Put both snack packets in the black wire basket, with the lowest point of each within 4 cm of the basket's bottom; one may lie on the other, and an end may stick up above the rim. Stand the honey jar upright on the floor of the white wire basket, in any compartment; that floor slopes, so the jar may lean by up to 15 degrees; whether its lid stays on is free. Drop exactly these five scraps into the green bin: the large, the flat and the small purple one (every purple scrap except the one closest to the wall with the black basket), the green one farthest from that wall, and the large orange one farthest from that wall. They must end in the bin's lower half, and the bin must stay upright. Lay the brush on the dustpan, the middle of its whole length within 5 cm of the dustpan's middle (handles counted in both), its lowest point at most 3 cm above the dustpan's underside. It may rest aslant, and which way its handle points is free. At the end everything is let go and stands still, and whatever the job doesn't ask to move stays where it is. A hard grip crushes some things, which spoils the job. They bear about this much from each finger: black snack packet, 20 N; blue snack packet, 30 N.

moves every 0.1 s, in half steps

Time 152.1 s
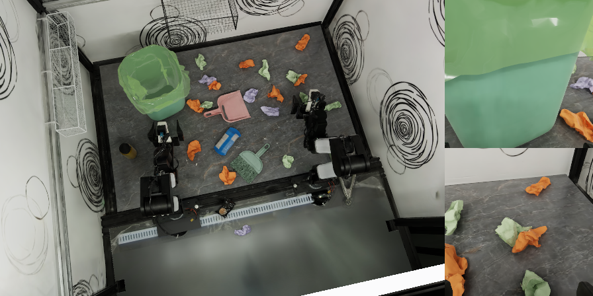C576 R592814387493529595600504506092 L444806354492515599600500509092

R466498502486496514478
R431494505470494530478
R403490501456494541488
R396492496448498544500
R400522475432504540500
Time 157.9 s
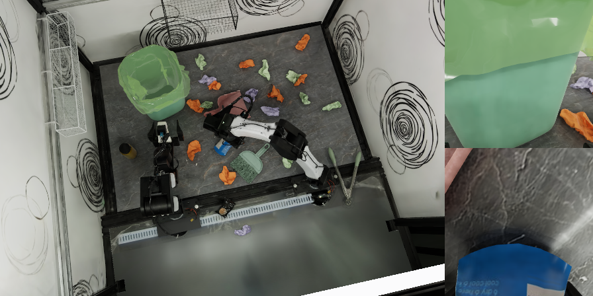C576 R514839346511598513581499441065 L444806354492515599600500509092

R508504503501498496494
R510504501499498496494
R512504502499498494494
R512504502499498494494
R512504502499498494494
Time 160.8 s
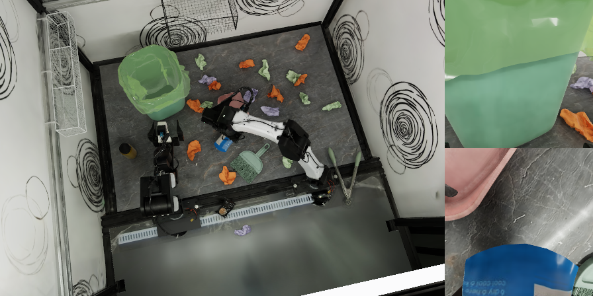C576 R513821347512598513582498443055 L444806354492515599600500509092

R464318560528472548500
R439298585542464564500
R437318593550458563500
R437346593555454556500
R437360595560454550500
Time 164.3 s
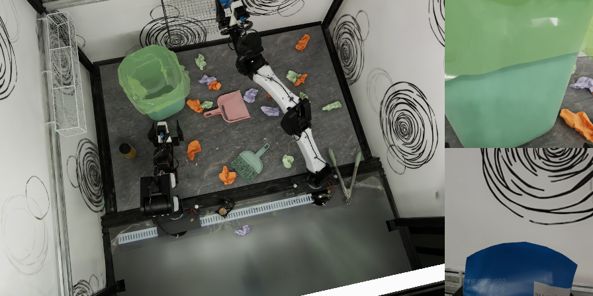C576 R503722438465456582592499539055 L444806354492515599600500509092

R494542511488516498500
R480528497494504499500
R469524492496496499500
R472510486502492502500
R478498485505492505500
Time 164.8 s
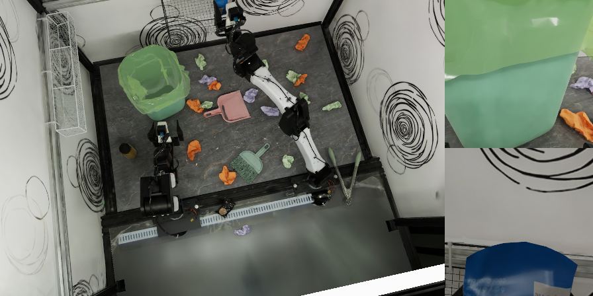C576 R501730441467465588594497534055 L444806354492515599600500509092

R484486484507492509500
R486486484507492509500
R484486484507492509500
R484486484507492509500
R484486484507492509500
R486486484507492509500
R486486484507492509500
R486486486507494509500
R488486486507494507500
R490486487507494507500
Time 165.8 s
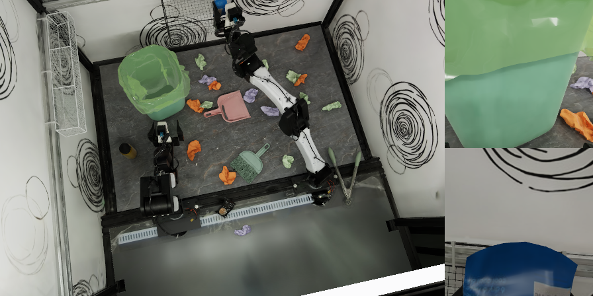C576 R501731440467465588594498534055 L444806354492515599600500509092

R489486489507494507500
R489486489507494507500
R491486489507494507500
R489486489507494507500
R491486489507494507500
R489486489507494507500
R489486489507494507500
R491486489507494507500
R489486489507494507514
R489486489507494507506
R491486489507494507500
R493486489507494507500
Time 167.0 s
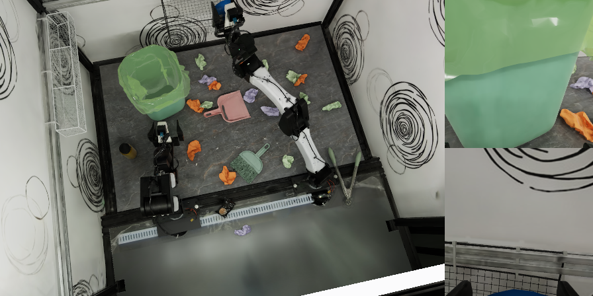C576 R500731440467465588594497535062 L444806354492515599600500509092

R493486489507494509500
R491486489507494507500
R491486489507494507500
R491486489507494507513
R493486489507494507513
R493486489507494507507
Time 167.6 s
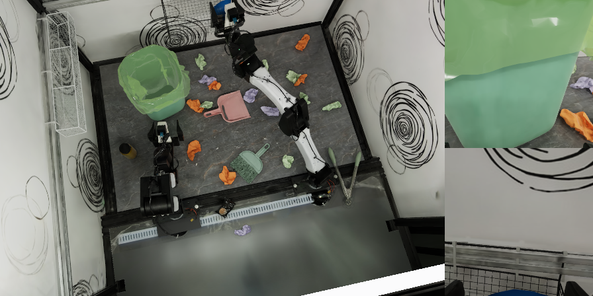C576 R500731440467465588594498535074 L444806354492515599600500509092

R493486489507494507500
R491486489507494507500
R493486489507494507500
R493486489507494507500
R493486489507494507500
R493486489507494507500
R493486491507494507500
R493488491505496507500
R504482454507496507500
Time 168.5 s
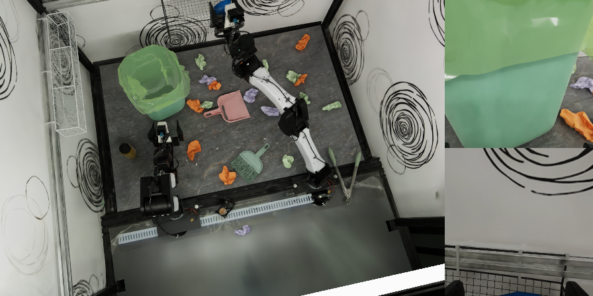C576 R500730439466463587593499536074 L444806354492515599600500509092

R517472415511494511500
R549472385500492502500
R581452371494492499500
R618440386477490491500
R636430401466484485500
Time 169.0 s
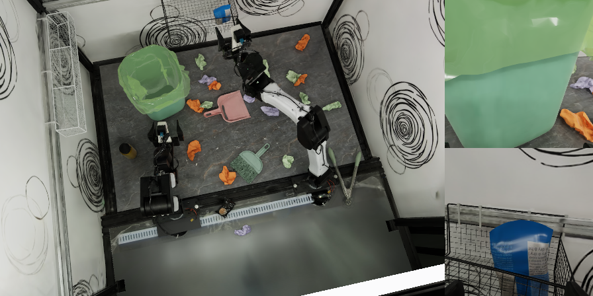C576 R508737420458478588590495542074 L444806354492515599600500509092

R629462422452486478500
R614522442439488470500
R583590452426490464500
R560640455417490459500
R555652453412492460500
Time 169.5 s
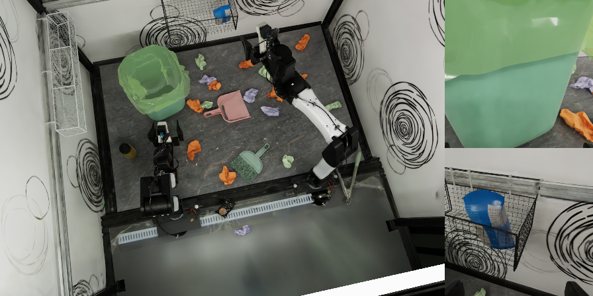C576 R527741411453516587587497548074 L444806354491515599600500509092

R560630443416494465500
R568598440421498470500
R566588440425500474500
R556590445430500477500
R547604452434502477500
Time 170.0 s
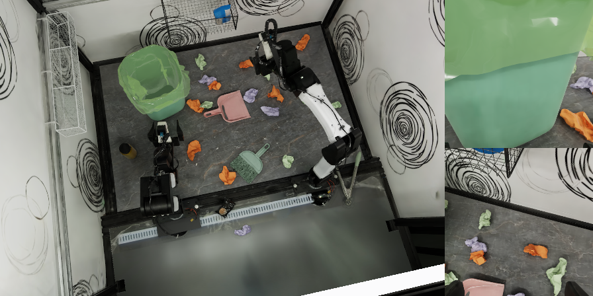C576 R537760403458560569587504549074 L444806354491515599600500509092

R536588458448502481500
R529558465461502487500
R525524477481502489500
R524502487495502491500
R521494493501502494500
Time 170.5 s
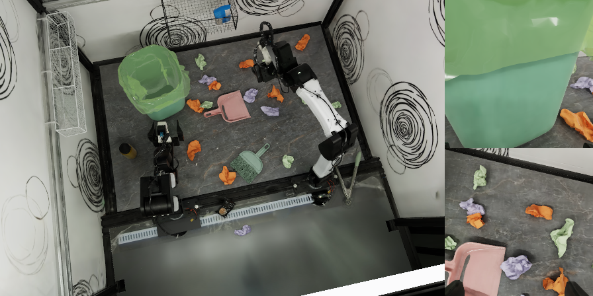C576 R539771399464575556587506548074 L444806354491515599600500509092

R519492496
R519492494
R519492494
R519492494
R519492494
R519492494
R517492494
R513490494
R507488493
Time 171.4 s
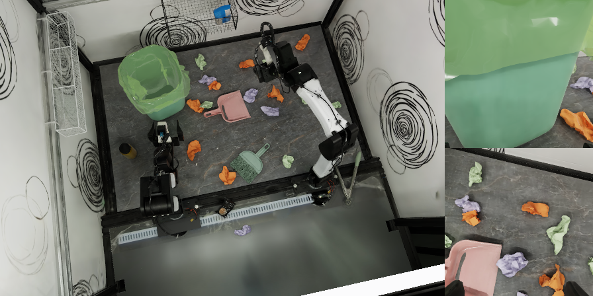C576 R541772399466576556588504547074 L444806354491515599600500509092

R505488495
R503490496
R503492496
R503492496
R503492496
R502492498
R502492498
R500492498
R500492498
R500492498
R500492498
R500492498
R517538476483500492516
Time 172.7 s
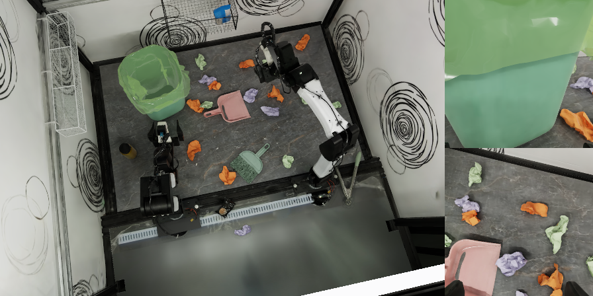C576 R542771399467576556588504547078 L444806354491515599600500509092

R534584456464502481516
R548632438447506473508
R556660427438508468500
R556672425432510465500
R556678425430512465500
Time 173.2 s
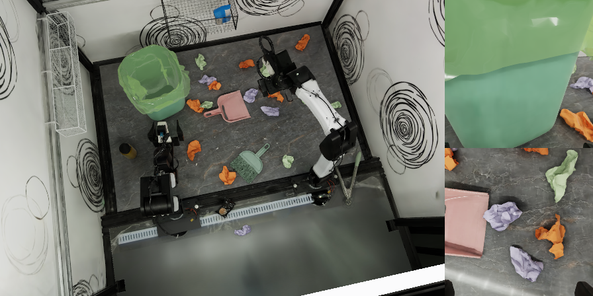C576 R551791388481593532590503544089 L444806354491515599600500509092

R554674426430512465500
R554668422432512465500
R547640432441512470500
R540618439449512473500
R518576472472508486500
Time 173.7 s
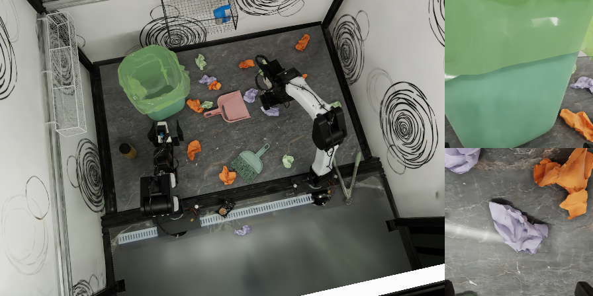C576 R559816378499600502592500539089 L444806354491515599600500509092

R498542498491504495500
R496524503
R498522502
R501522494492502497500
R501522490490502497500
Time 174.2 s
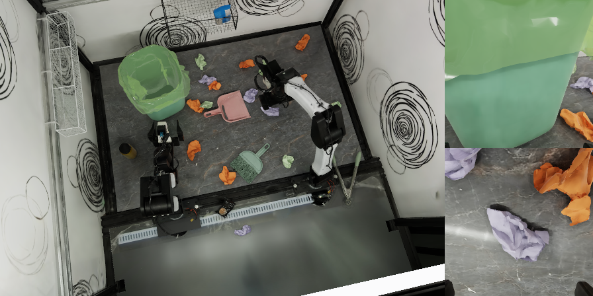C576 R558818379499600503592500539089 L444806354491515599600500509092

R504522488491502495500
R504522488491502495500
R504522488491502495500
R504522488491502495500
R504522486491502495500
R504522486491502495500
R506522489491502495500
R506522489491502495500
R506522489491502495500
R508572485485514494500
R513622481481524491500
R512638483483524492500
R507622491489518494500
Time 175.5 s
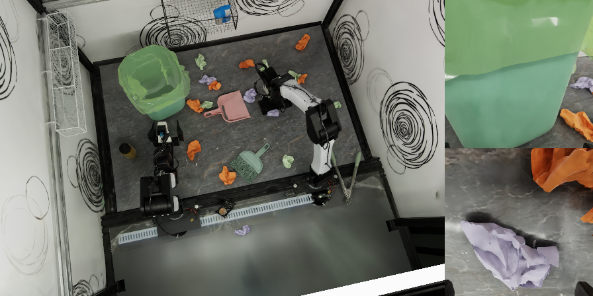C576 R560833376503600495595499532089 L444806354491515599600500509092

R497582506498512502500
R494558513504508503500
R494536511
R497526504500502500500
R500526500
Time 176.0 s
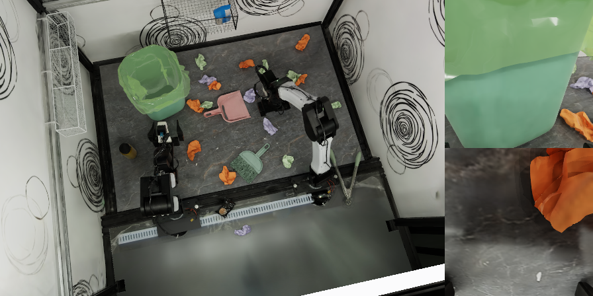C576 R559839377501600496596500529089 L444806354491515599600500509092

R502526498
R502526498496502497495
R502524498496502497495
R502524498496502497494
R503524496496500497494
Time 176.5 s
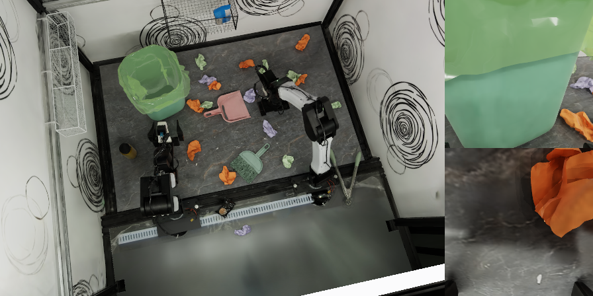C576 R559839378501600497596500529083 L444806354491515599600500509092

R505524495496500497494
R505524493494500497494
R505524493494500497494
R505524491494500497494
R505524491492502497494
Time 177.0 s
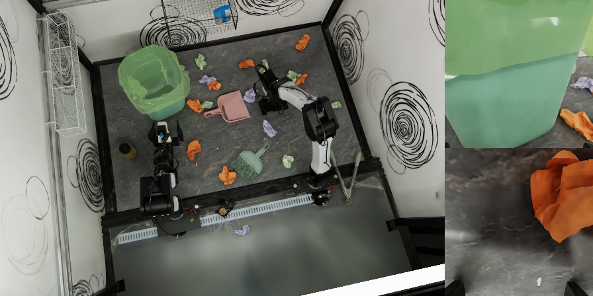C576 R559839378501600498596500529072 L444806354491515599600500509092

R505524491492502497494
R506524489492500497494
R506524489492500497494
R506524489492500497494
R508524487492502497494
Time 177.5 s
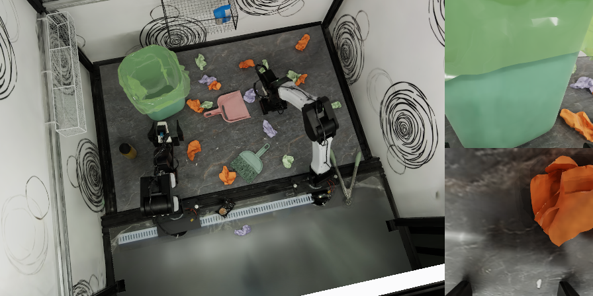C576 R559839379500600499596500529062 L444806354491515599600500509092

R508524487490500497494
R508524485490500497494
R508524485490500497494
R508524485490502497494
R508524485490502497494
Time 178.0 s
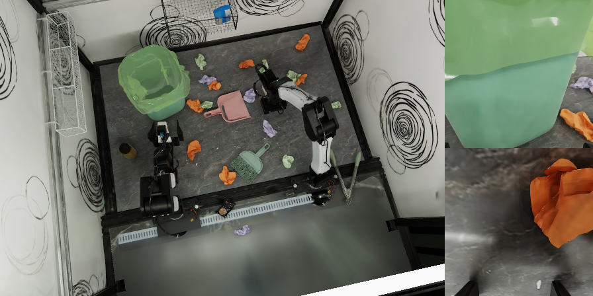C576 R559839379500600499596500529052 L444806354491515599600500509092

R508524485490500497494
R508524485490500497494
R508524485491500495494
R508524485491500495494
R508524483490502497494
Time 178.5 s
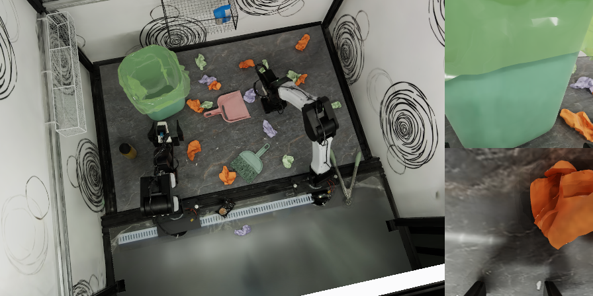C576 R558839379500600499596500529041 L444806354491515599600500509092

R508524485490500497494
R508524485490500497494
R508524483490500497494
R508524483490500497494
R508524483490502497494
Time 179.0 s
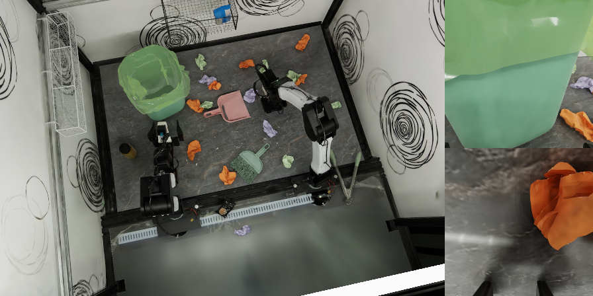C576 R558839379500600500596500529030 L444806354491515599600500509092

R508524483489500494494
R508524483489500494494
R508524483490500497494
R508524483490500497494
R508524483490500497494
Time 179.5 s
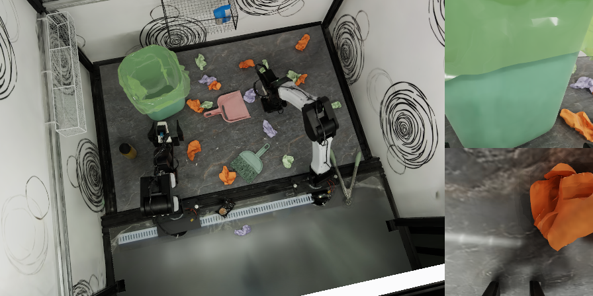C576 R558839380500600500596500529020 L444806354491515599600500509092

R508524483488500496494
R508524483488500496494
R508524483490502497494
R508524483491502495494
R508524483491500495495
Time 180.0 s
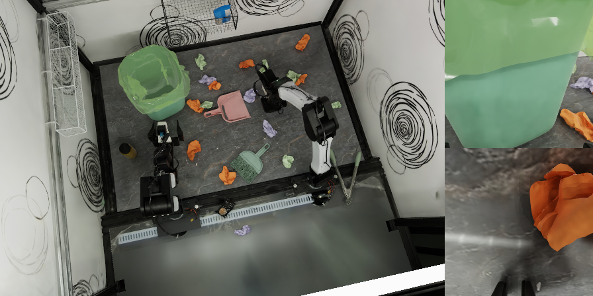C576 R558839380500600500596500529009 L444806354491515599600500509092

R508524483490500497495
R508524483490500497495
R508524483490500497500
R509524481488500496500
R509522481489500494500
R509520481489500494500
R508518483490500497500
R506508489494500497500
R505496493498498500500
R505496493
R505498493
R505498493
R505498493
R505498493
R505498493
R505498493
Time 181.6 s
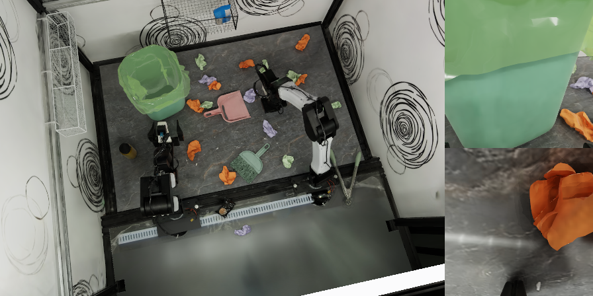C576 R559839379500600500596500529000 L444806354491515599600500509092

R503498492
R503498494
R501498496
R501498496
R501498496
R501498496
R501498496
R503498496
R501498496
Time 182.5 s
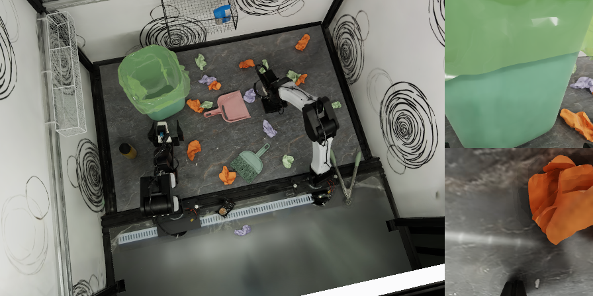C576 R559839379501600499596500529000 L444806354491515599600500509092

hold
hold
R500452498500500500520
R499408496500502500520
R489394474502524500540
R479398457506544501540
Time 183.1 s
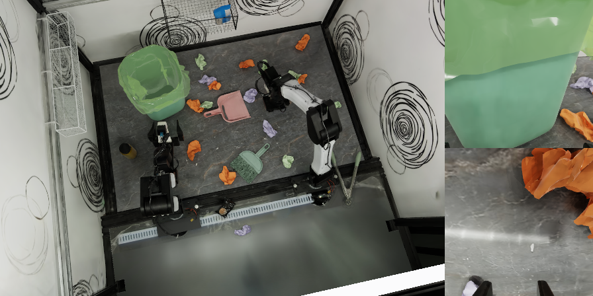C576 R559828377501600499597500525042 L444806354491515599600500509092

R485444427500562498540
R486486409495570495538
R492512410493576495525
R490514424496580497509
R487504444504574501500
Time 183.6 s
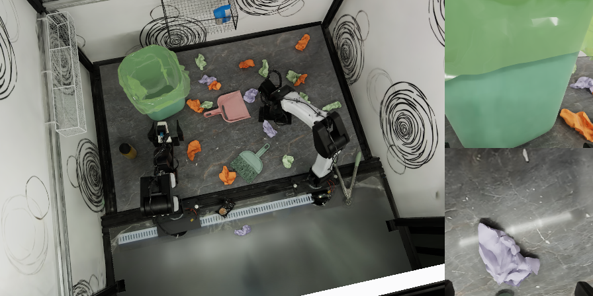C576 R558825359504600495599496487089 L444806354491515599600500509092

R481496459508568503500
R481496475507554505500
R482498486507544505500
R482500502505528505500
R482500514505516505500
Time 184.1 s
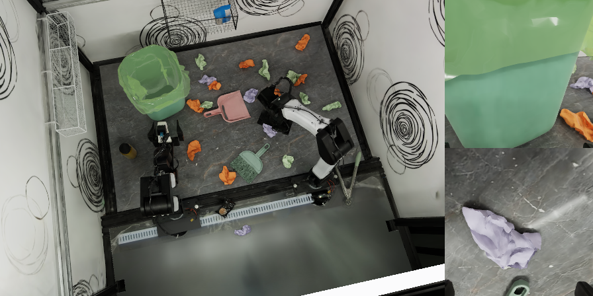C576 R558825353503600497592496461089 L444806354491515599600500509092

R482498518505508505500
R482498516505506505500
R482498516505504505500
R482498516505504505500
R484498514505504505500
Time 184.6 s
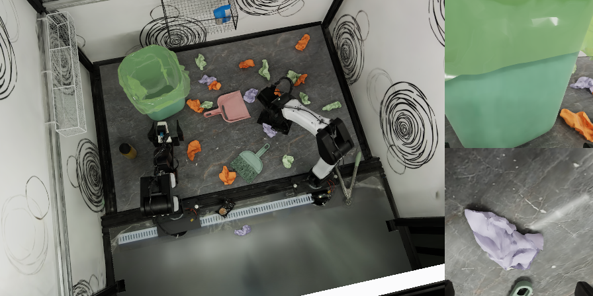C576 R557825354503600498592497460089 L444806354491515599600500509092

R484498514503504504500
R484498514503504504500
R484498512503504504500
R484498512503504504500
R484498512503502504500
R484498512503502504500
R484498512503502504500
R484498512503502504500
R484498512503502504500
R486498512
R489500511
R491502507
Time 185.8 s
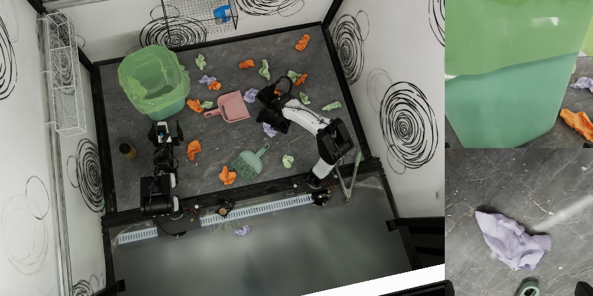C576 R556824355500600499591499459089 L444806354491515599600500509092

R496504503
R496504501
R496504501
R498504502
R496504501
R498504502
R498504502
R496504501
R496504501
R496504501
R498538500500514498500
R498572498500526498500
R503590494498526498500
R505590491497520496500
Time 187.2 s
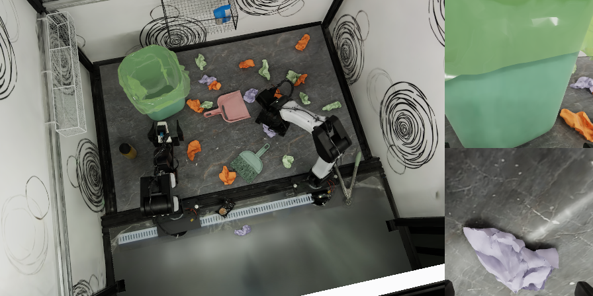C576 R556832355501600499587499451089 L444806354491515599600500509092

R500570498500512498500
R498554502502506500500
R500534500
R501520496500498498500
R503508494
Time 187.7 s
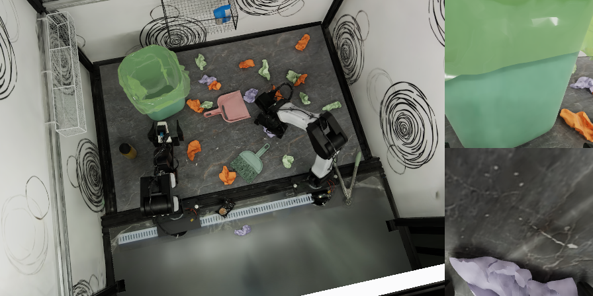C576 R555838356499600500585501447089 L444806354491515599600500509092

R507502491498496498500
R507502491
R507502491
R507504491
R507504491
R507502491
R507504491
R507504491
R507502491
R507502491
R507502491
R507502491
R507502491
R507504491
R507504491498496498495
R507502493498498498495
R505500495498498498494
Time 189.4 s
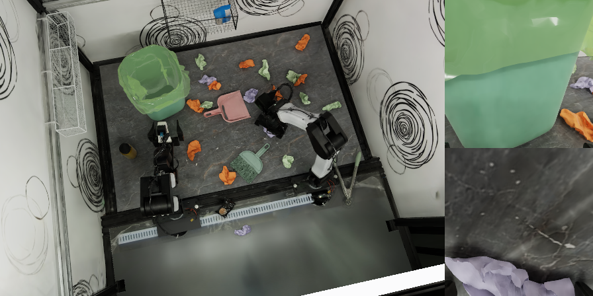C576 R555839355500600500586500448084 L444806354491515599600500509092

R504500497498498498494
R503500496498498498494
R503500496500498498494
R502500498500500500494
R502500498500500500494
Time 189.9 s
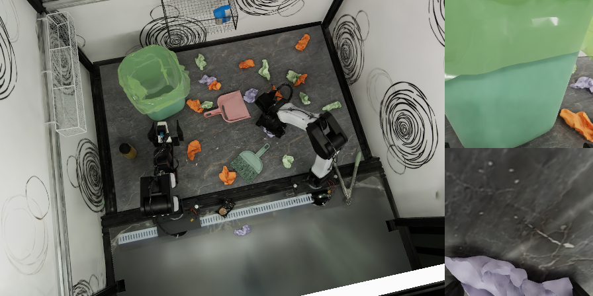C576 R556839355500600500586500449074 L444806354491515599600500509092

R502500498500500500494
R502500498500500500494
R502500498500500500494
R502500498500500498494
R502500498500500498494
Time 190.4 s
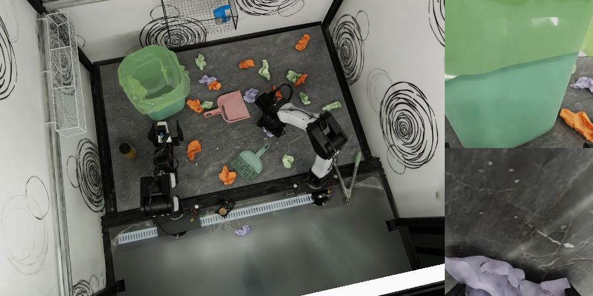C576 R556839355500600500586500449063 L444806354491515599600500509092

R502500498500500500494
R502500498500500498494
R502500498500500498494
R502500498500500498494
R502500498500500498494
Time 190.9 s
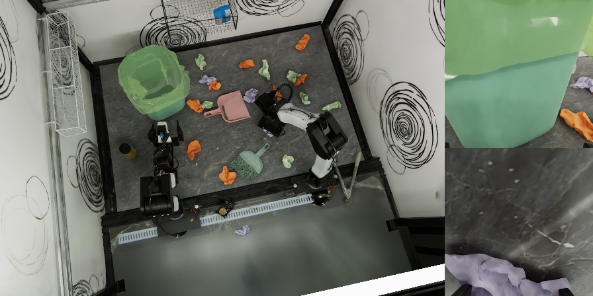C576 R556839355500600500586500449056 L444806354491515599600500509092

R502500498500500498495
R502500498500500498495
R502500498500500498507
hold
hold
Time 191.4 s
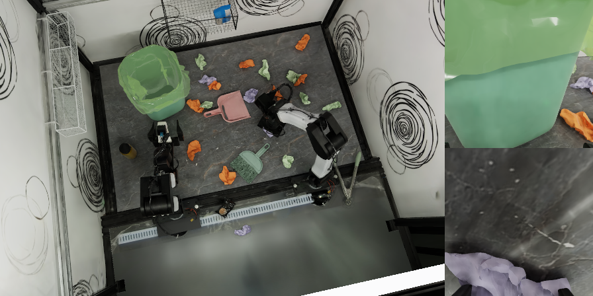C576 R556839355501600500586499449056 L444806354491515599600500509092

hold
R502498498
hold
hold
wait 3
R500450502
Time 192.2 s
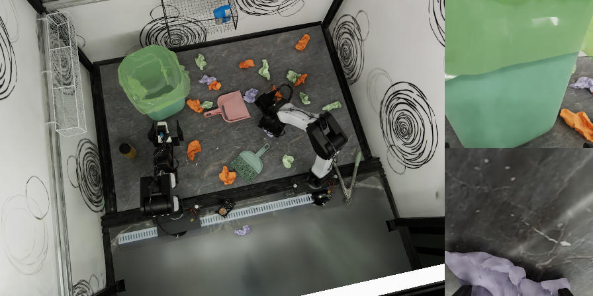C576 R556839354501600499586498449055 L444806354491515599600500509092

R499404506502500502500
R477358521511490509500
R457336535518480516500
R438346542526468519500
R426362543528460520500
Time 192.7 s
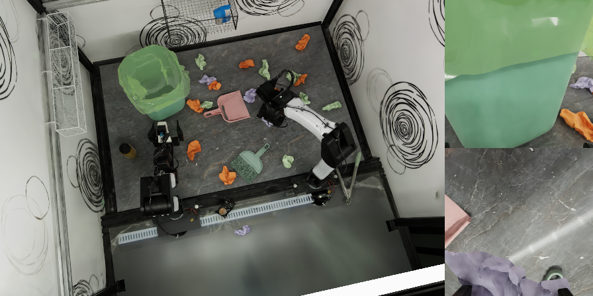C576 R549812360492599510590512457055 L444806354491515599600500509092

R409376551535454523500
R393376561543452526500
R378378571550450531500
R367378577556450532500
R356382584560450532500
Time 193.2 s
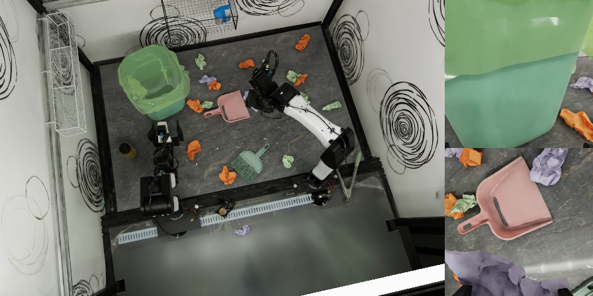C576 R530787369470591530594534490055 L444806354491515599600500509092

R345386587564450533500
R342386584566452533500
R341382578568454535500
R337374572572456536500
R336368567574458538500
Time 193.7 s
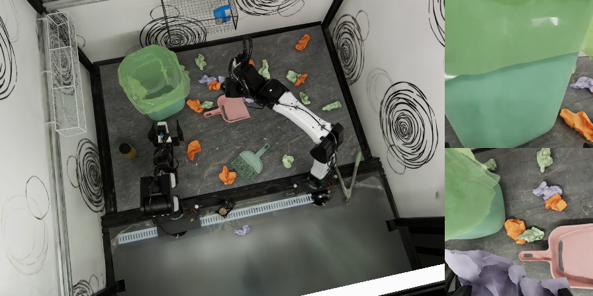C576 R504771379447572545585544530055 L444806354491515599600500509092

R335366561578460538500
R335366555579462541500
R335372547581466541500
R335374541583468543500
R334384533585472545500
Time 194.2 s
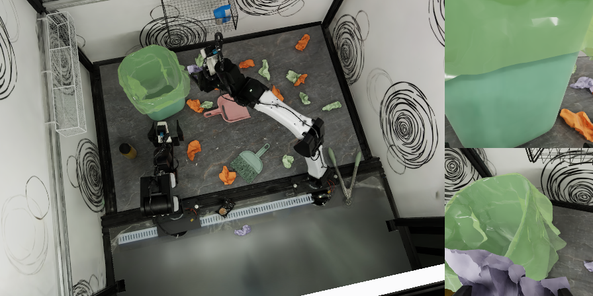C576 R476757385426542552567538564055 L444806354491515599600500509092

R337394525585474547500
R344420518584478549500
R349440511584482551500
R378450504574488548500
R407448502565492547500
